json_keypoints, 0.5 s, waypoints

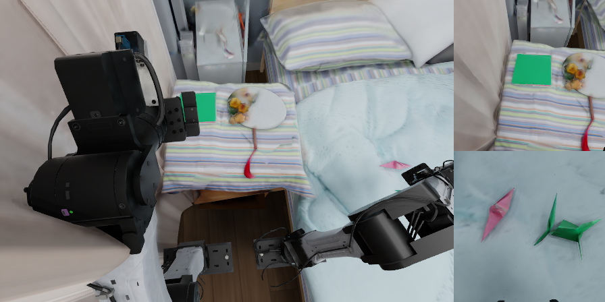R 156 -562 314, 24 -57 -79, -93 -38 -1, 30. L 268 139 667, 76 0 -65, 0 -100 0, 95. Camera 28 37 1008, 38 -2 -92, -10 -100 -2
{"right": {"points": [127.3, -494.2, 408.4, 178.9, -553.0, 314.0, 132.5, -571.9, 313.6]}, "left": {"points": [176.6, 138.9, 744.9, 267.8, 81.4, 667.1, 268.3, 196.0, 667.4]}}

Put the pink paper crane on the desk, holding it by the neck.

{"right": {"points": [159.8, -602.0, 338.8, 229.3, -599.8, 238.2, 201.9, -637.1, 229.4]}, "left": {"points": [177.0, 138.5, 743.5, 268.5, 80.9, 666.1, 269.1, 195.5, 666.4]}}
